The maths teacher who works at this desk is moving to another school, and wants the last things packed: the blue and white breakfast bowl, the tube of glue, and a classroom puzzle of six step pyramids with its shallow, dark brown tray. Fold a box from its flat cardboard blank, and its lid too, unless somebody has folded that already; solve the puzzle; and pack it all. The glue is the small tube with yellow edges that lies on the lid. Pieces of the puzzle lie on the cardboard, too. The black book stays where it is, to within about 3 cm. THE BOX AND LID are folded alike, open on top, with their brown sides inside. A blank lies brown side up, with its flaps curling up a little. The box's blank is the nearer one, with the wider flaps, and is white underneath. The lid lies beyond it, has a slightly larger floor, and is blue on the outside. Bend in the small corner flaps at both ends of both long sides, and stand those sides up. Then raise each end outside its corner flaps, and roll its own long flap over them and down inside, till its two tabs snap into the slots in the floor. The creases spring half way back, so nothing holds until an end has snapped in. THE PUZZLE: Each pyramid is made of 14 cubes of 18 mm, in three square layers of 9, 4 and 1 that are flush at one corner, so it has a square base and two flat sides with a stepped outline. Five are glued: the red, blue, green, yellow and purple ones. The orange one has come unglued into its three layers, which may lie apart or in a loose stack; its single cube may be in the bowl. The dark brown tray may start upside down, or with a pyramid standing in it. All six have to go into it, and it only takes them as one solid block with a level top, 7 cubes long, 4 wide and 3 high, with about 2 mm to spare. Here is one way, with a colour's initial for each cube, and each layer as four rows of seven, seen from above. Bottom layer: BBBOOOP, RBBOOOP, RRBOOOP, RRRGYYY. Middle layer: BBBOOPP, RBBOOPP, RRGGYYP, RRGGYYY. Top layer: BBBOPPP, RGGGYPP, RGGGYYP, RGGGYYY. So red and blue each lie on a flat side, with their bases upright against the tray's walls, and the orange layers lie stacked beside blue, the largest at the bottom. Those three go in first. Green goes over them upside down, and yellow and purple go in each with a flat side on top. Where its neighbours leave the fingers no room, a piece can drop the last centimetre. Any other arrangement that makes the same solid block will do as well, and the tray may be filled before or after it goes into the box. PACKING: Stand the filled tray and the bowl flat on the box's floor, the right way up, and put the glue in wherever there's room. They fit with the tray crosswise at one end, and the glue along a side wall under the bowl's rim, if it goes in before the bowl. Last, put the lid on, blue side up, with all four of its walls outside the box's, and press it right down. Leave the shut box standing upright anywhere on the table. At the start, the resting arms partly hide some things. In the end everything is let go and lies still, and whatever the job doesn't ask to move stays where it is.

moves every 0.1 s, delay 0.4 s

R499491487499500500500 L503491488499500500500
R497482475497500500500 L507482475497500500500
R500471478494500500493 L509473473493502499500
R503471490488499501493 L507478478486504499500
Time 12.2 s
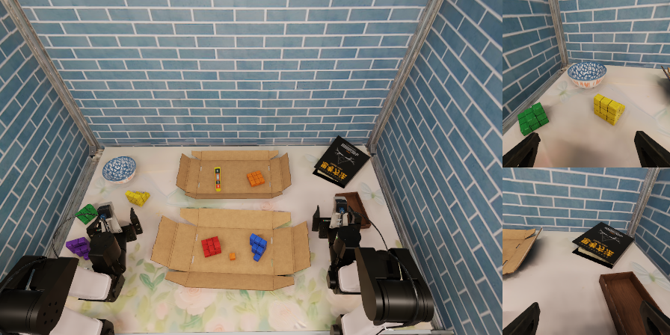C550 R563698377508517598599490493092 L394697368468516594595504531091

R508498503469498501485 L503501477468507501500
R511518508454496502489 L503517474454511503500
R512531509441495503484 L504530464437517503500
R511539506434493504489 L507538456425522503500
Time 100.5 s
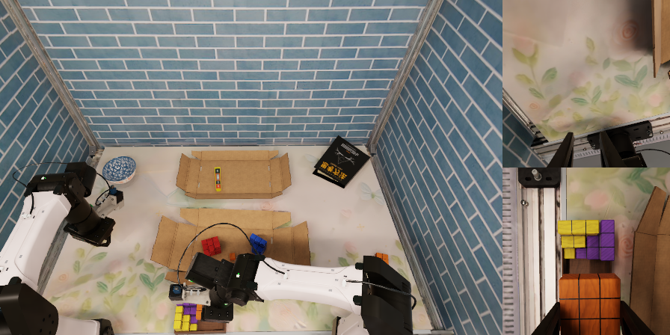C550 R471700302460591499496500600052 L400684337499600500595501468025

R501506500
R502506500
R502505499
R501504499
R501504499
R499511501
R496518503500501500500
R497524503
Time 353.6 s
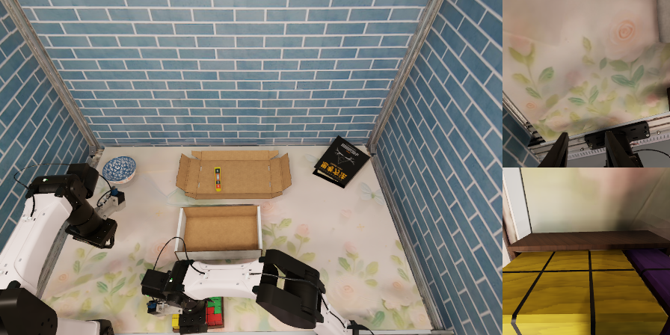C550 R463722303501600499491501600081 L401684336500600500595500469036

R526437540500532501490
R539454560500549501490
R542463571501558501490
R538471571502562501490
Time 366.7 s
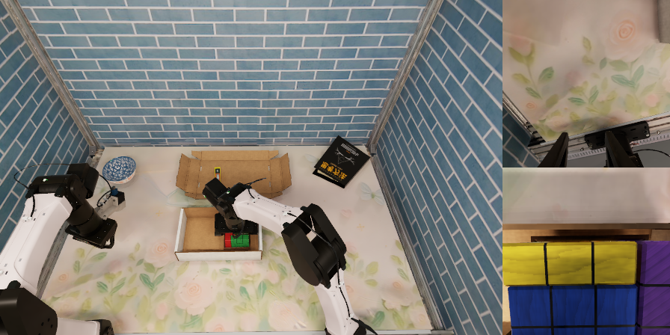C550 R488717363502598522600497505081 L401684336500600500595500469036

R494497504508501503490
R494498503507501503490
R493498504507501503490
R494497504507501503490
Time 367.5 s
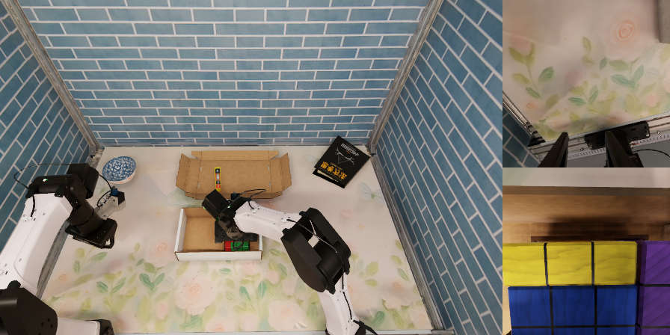C550 R487721362501595530600498505081 L401684336500600500595500469036

R495498501503501502490
R497500502
R499502503501501500490
R499502503
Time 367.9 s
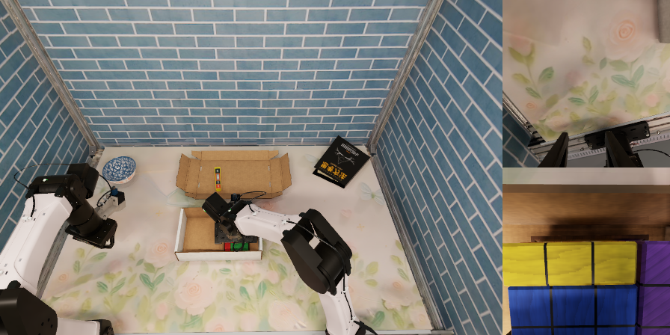C550 R487721362500594534600499505081 L401684336500600500595500469036

R499502503
R499501503
R498501503
R498501503
R499501503
R499501503
R499501503
R498501503
R498501503
R498501503
R499501503
R499501503
R499501503
R498501503
R498501503
R498501503
R499501503
R499501503
R498501503
R498501503
R499501503
R499501503
R499501503
R498501503
R498501503501500500514 L521502521503497499500
R498501503501500500507 L541503543508494498500
R499501502501500500505 L554504560511491498500
R501505497 L553502567514486499500
R502507494 L551500566515482498505
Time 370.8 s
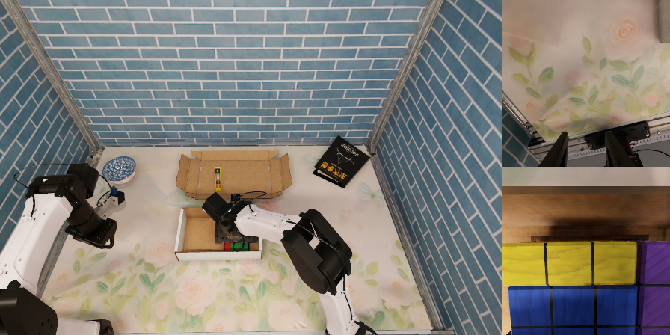C550 R487721362500594534600499504082 L402684336500600500595500469036

R502507494497500499500 L550500565515482498505
R501488492497500500500 L551500564514482498505
R500468490498499500500 L551501565514482498500
R500453489 L551501564514483498500
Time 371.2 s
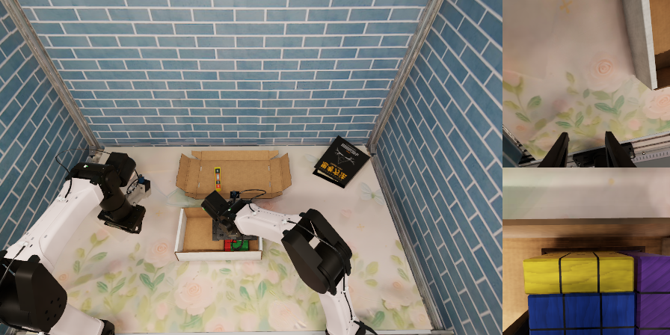C550 R486720365499592538600500504088 L420688353501600506596501473038

R501442487 L551501563514483498500
R504441483497499500500 L549502559512484499500
R508446478495499498500 L548503556511484499500
R521458473491497496500 L547504555511484499506
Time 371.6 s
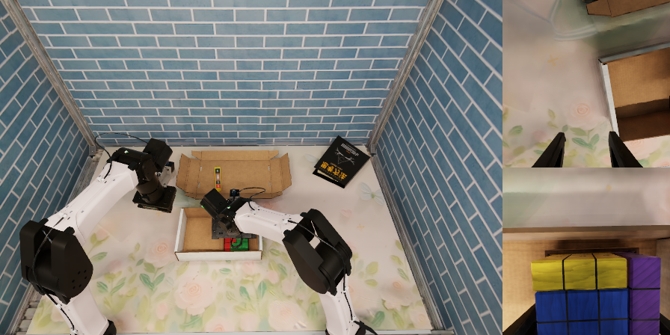C550 R485714366499592539600500503088 L437690371501599516599502485042

R532465471489495496500 L546504553511484499506
R555483464485493494500 L544506553516485496505
R570496460482490494500 L541509552520486493500
R580505457480488493500 L523526535513489496500
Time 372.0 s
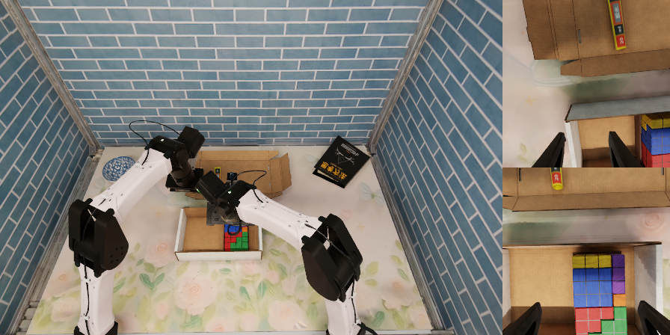C550 R483696366495591542600504503088 L453691388501597525600501495044

R577508456479485494500 L511537530508491499500
R571506458480483497500 L503529522505494500500
R569505458481481498500 L501520515503496501500
R568504457481481499500 L500507511504497500500
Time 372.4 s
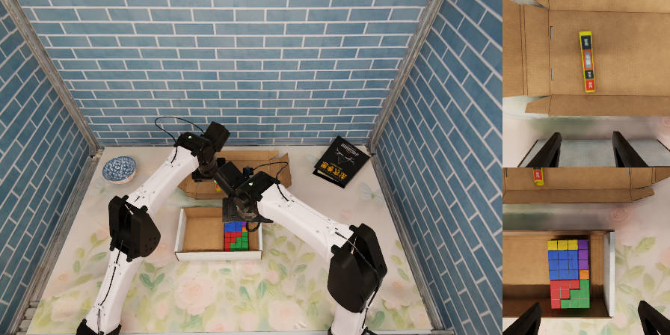C550 R503687359499594534600500504088 L468697403501592538600496507049

R565504456480480500500 L501500510505497500500
R563504456480479500500 L500499509505497500500
R562505455479479501500 L500498508504498500500
R561501458481478501500 L499499508503498500500
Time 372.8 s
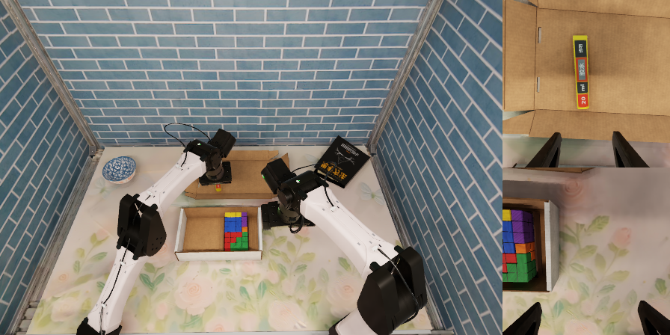C550 R529685353501597523599497512088 L469704406499592538599497510049

R560497461483478502500 L499497508504498500500
R535498469486480504500 L500497507504498500500
R509498477491483505500 L500498507503498500500
R489504484492486506500 L498494507503498500500
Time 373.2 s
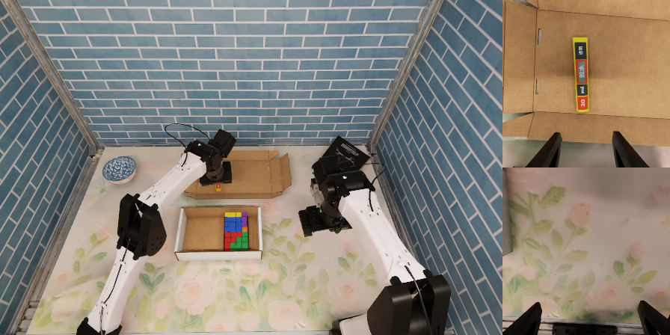C550 R554684348503599512598494520088 L469705406499592539599496511049

R486509486492490506500 L495490508503498500500
R487509487493493506500 L496490508503499500500
R487509487493495506500 L496493507503499500500
R488509487493496506500 L496498506
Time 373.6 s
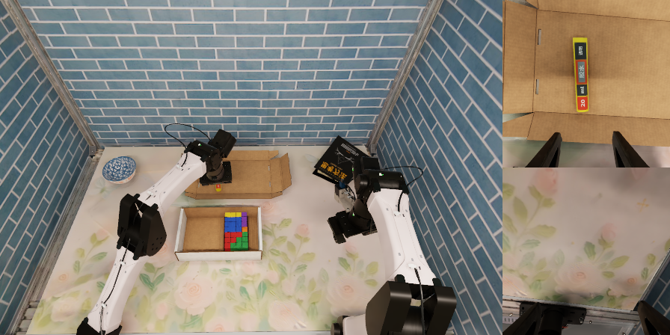C550 R566683344505600506595494531088 L469704406499592539599496511049

R488509487493496506500 L496500506
R488509487493496506500 L496500506
R488509487493496506500 L496500506
R488509487493497506500 L496500506
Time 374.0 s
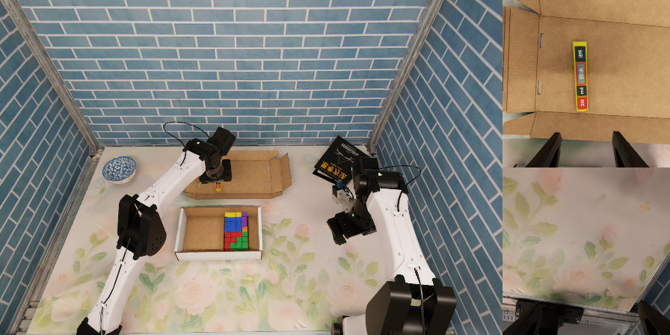C550 R566683344505600506594493533088 L469702407500592540599496511049

R488509487493497506500 L496499506
R488509487493497506500 L496500506
R488509487493497506500 L497500505
R488509487493497506500 L498499505
R490507488493497505500 L498499505
R492505491495498504500 L498499505
R495503494497499503500 L498499505
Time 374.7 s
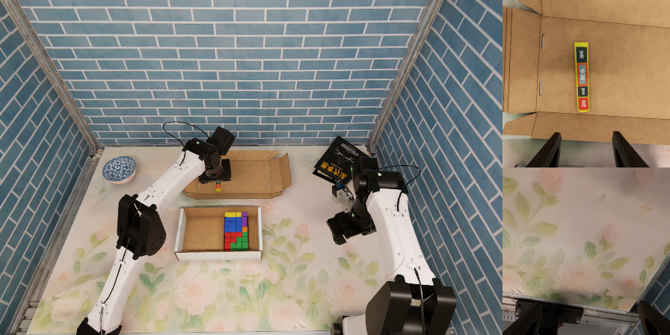C550 R566683344505600505594494533088 L469702407500592540599496511049

R497502496498499502500 L498499505
R498502496 L498499505
R498501497 L498499505
R498501497 L498499505
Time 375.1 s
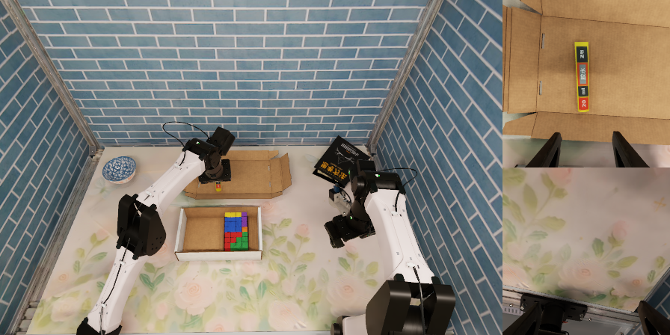C550 R564684341501600501594498535088 L468702407500592540599496511049

R498501497 L498499505
R498501497 L498499505
R498501497 L498499505
R498501497 L498499505
R499501498 L498499505
L498499505
L498499504
L499499503
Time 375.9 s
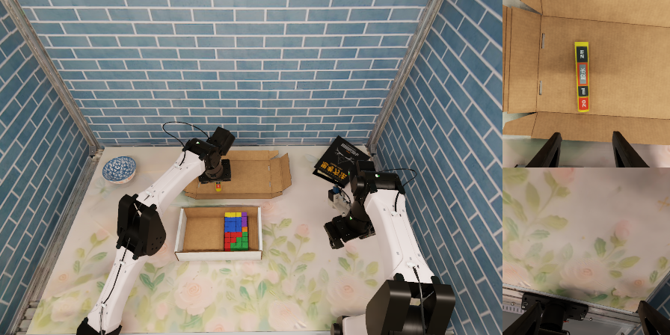C550 R563685341501600500593499536088 L468702407500592540599496511049

hold
hold
hold
L497512512502500500500
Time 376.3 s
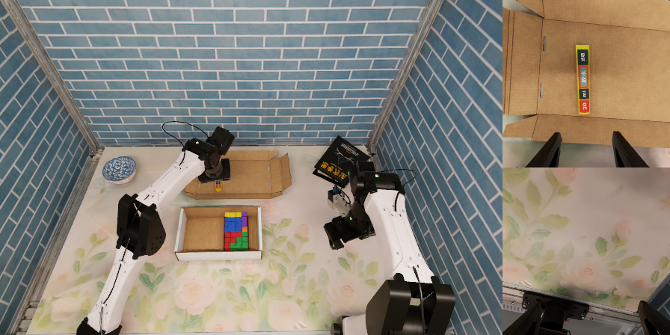C550 R563685341500600500593500536088 L468702408499591541599495512049

L495524522
L495529526502499500500
L497531524
L499530513499501501500
L501528504498502501500
L501525499498502501500
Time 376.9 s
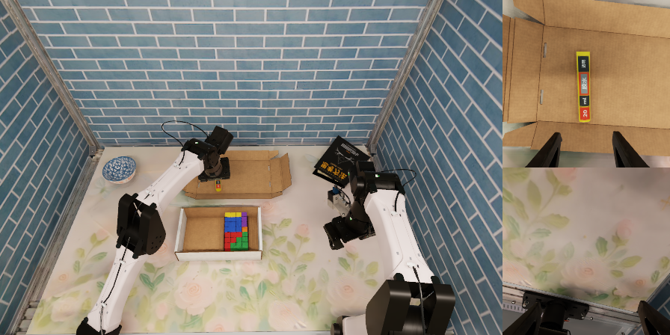C550 R563685341500600500593500536088 L466707412499590543599495513049

L501525499498501500500
L502519501498501500500
L503513503497501499500
L502519503497501499500
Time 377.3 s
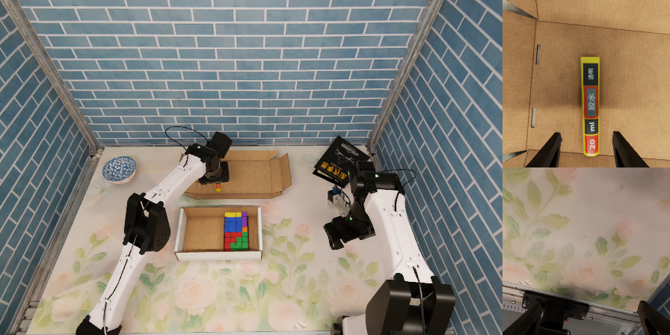C550 R563685341500600500593500536088 L465717415497591540599498513049

L501527500496501500500
L500523495496501500500
L502520496496501500500
L502516494496501500500
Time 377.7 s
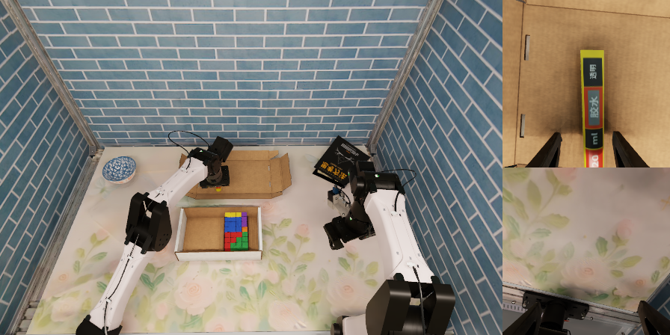C550 R563685341500600500593500536088 L465721416497592540599498513049

L503513493496500500500
L503513493496500500500
L502513493496500500500
L502513493496501500500
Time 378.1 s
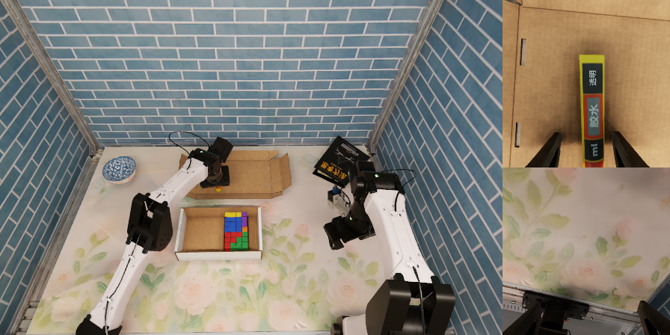C550 R563685341500600500593500536088 L465722417497591540599498513049

L503513493496501501500
L503513493496501500500
L502513493496500500500
L503513493496500500500
L502513493496500500500
L502513493496501500500
L503513493496501501500
L503513493496501500500
L502513493496500500500
L502513493496500500500
L502513493496500500500
L502513493496501500500
L502513493496501500500
L502513493496501501500
L503513493496501500500
L502513493496500500500
L502513493496500500500
L502513493496501500500
L502513493496501500500
L502513493496501501500
L503513493496501500500
L502513493496500500500
L502513493496500500495
L502513493496501500495
L503513493496501500494
L503513493496501500494
L503513493496501500494
L503513493496501500494
L503513493496501500494
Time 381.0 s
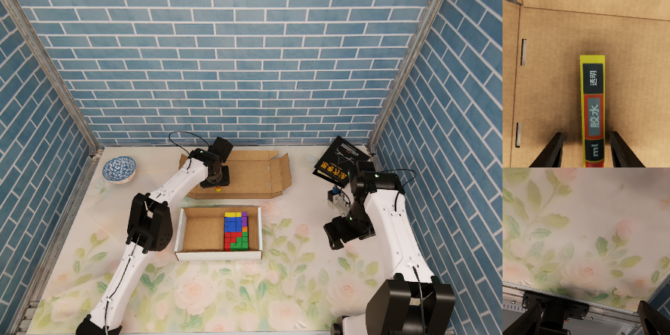C550 R563685341500600500593500536088 L465722417496591540599498513044

L504513492496501500494
L504512492496501499494
L504512493496501499494
L504513493496501499494
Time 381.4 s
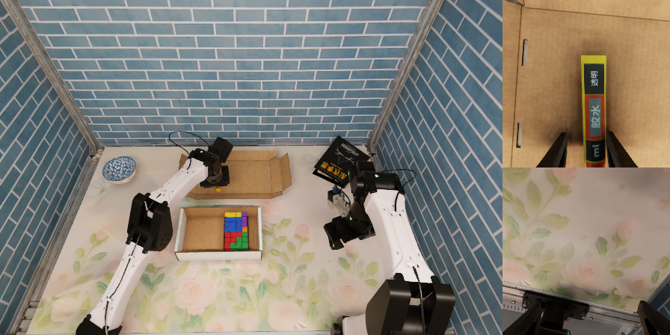C550 R563685341500600500593500536088 L465722417496591540599499513035

L504512493496501499494
L505512493496501499494
L505512492496501499494
L505512493496501499494
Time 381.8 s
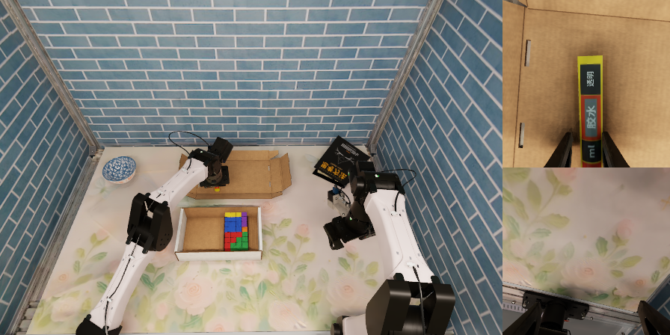C550 R563685341500600500593500536088 L464722417495591541599500514026

L505512493496501499494
L505512493496501499494
L505512493496501498495
L505512493496501498507
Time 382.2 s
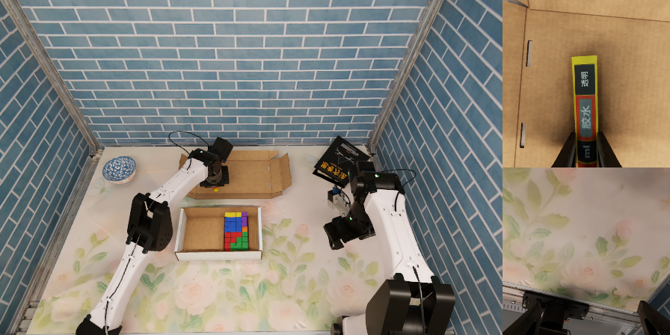C550 R563685341500600500593500536088 L464722417494591541599500514019

L504512493496501499500
L504512493496501499500
L504512493496501499500
L503512493496501499500
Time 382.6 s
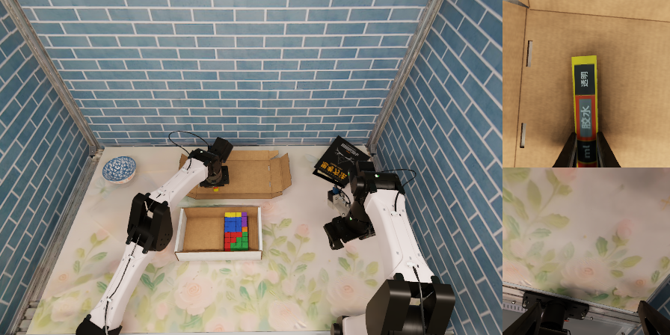C550 R563685341500600500593500536088 L464722417494591541599500514019

L503512493496501499500
L503512493496501499500
L504512493496501499500
L503512493496501499500
L504488490497501497500
L506465486498502496500
L507443484501502495500
L507422485505501493500
L503417480503509495500
L498422473500517497500
L492441452491533501500
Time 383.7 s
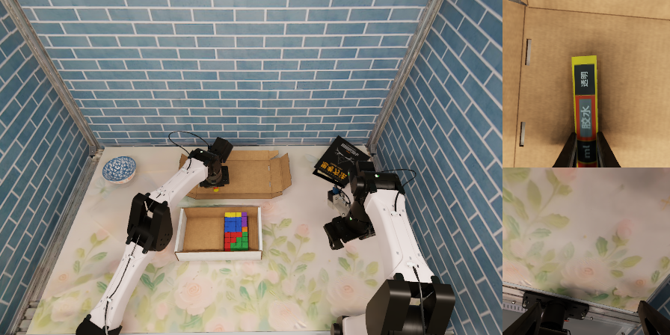C550 R563685341500600500593500536088 L464721414495593537599500513019

L488459435485547504500
L486470425483556504500
L486471425486560500500
L488470426488562497500
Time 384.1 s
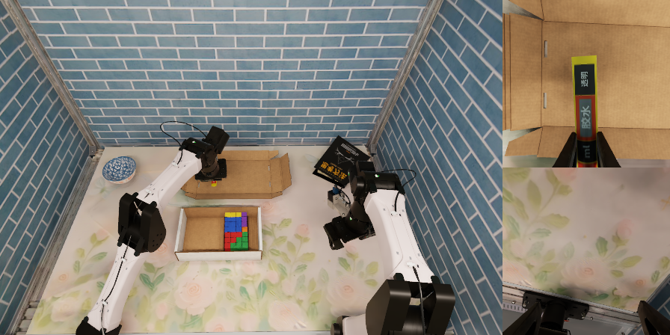C550 R563685341500600500593500536088 L465703407502593536600497500019

L490468426490563495500
L493469425490564495500
L493471422489565495500
L492475420488564495500
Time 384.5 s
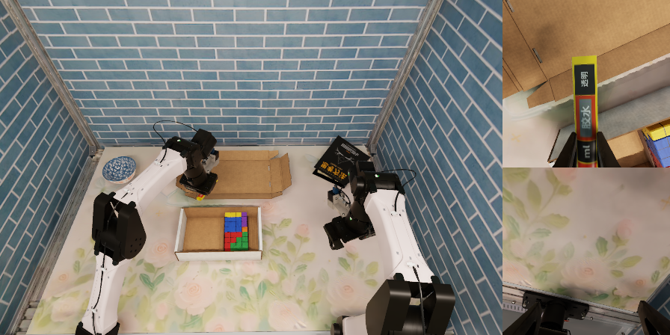C550 R563685341500600500593500536088 L459700387509599515590498456019

L491478419487562496500
L497494438491548495500
L501508458496533494500
L502507478499519494500
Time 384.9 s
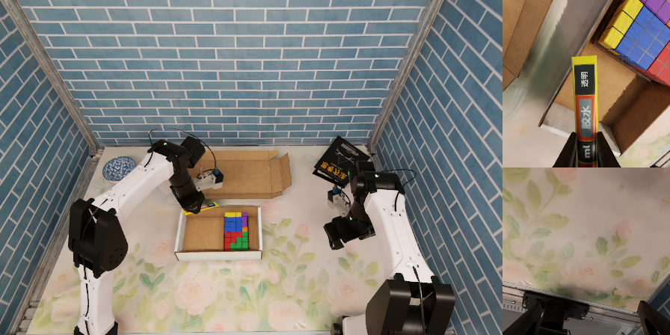C550 R563685341500600500593500536088 L455695365513599492544487411019

L505499492502510494500
L505489500504505495500
L502488499502502497500
L501488497
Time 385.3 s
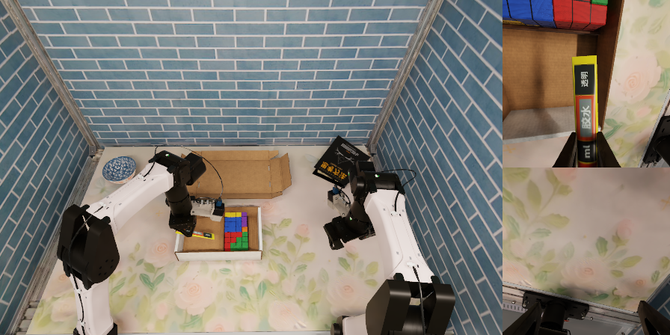C550 R563685341500600500593500536088 L453699349507597477508476403019

L501488496
L501487496
L501488496
L501488496
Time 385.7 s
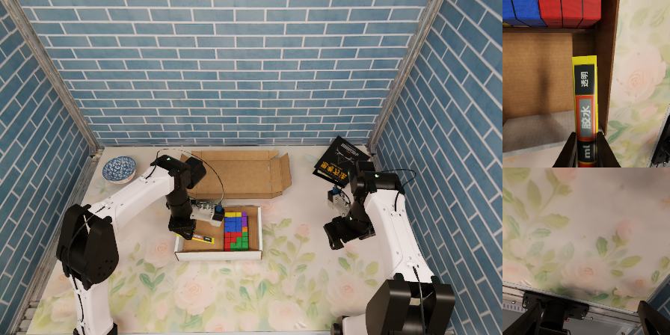C550 R563685341500600500593500536088 L453700350508597478504478403019

L501487496
L501488496
L501488496
L502488495
L502488495
L501488496
L501488496
L501488496
L502488496
L501488496
L501488496
L501488496
L502488496
L502488496
L501488496
L501488496
L501488496
L501488496
L501488496
L501488496
L501489497
L501490497
L501490497
L503497495501501497500
L504503493501501496500
L504509492501501496500
L505513494501501496500
L507516497501501496500
L507519499501501496500
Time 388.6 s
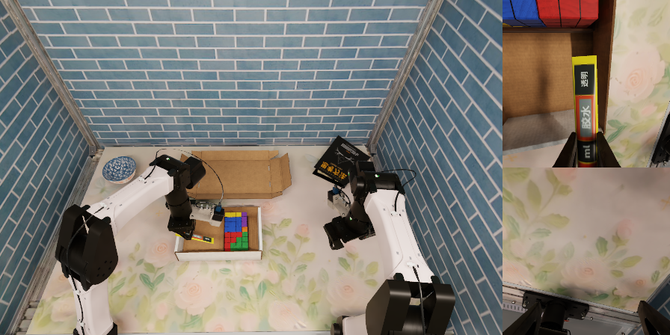C550 R563685341500600500593500536088 L453700349508597479504478402019

L507522499500501496500
L506525498500501497500
L506526498
L506528498
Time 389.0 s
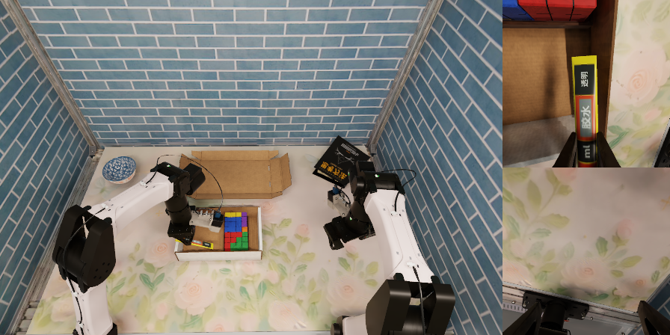C550 R563685341500600500593500536088 L452706347509597478504478403019

L506527499
L505529499
L504527499
L503523499
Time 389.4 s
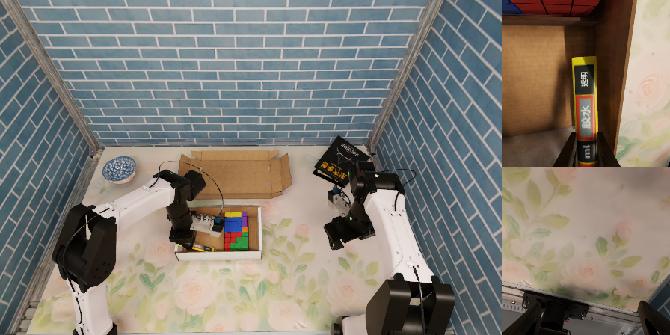C550 R563685341500600500593500536088 L453711347510597479503479402019

L502523499
L502523498
L501519498
L500516497
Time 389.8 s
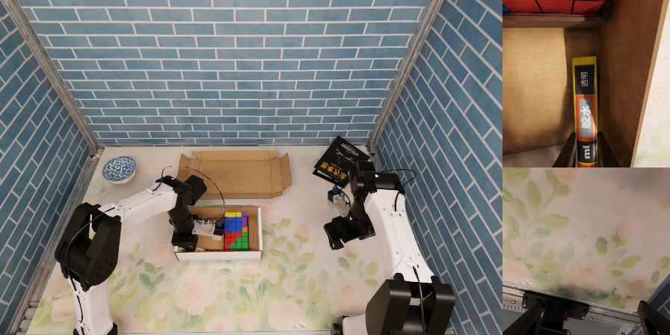C550 R563685341500600500593500536088 L453716347511597479503479402019

L500509500
L499503503500499501500
L499503503
L500503502
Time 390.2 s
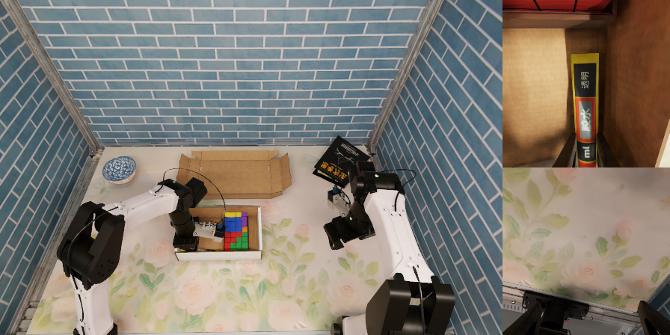C550 R563685341500600500593500536088 L454719347512597480502479402019

L500503502
L500503502
L500503502
L500503502
L500503502
L500503502
L500503501
L500502500
L499502500
L499502500
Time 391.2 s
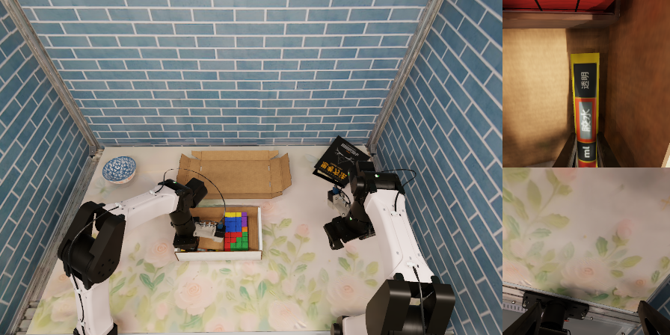C550 R563685341500600500593500536088 L454720348512597480502479402019

L499502500
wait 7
L507499502500499499500
L516497502
L515497503
L512496500
L506495498
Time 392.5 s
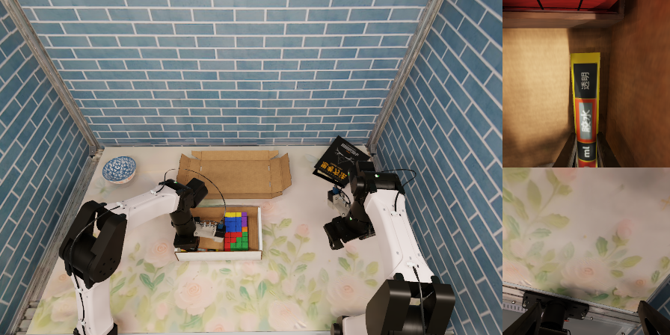C550 R563685341500600500593500536088 L454720348512597479503479402019

L503495498
L503495498500500497514
L503495498
L503495498499500497495
